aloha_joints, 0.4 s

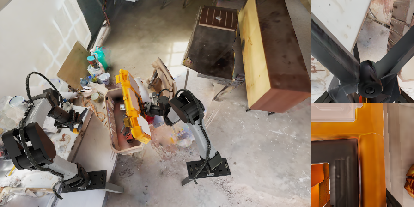R joints 28 137 53 65 -38 69, 385 19 12, 36 90 -25, 7 -29 -95, 52. L joints 16 96 69 -67 8 9, 275 364 97, -1 -15 -99, 12 -98 15, 73. Camera -113 -45 916, 50 -3 -87, -9 -100 -2
[0.280, 1.672, 1.204, -1.161, 0.146, 0.162, 0.78, 0.496, 2.383, 0.929, 1.136, -0.667, 1.203, 0.56]

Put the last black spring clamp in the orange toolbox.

[-0.089, 1.844, 1.380, -1.045, 0.232, -0.301, 0.71, 0.496, 2.383, 0.929, 1.136, -0.667, 1.203, 0.12]
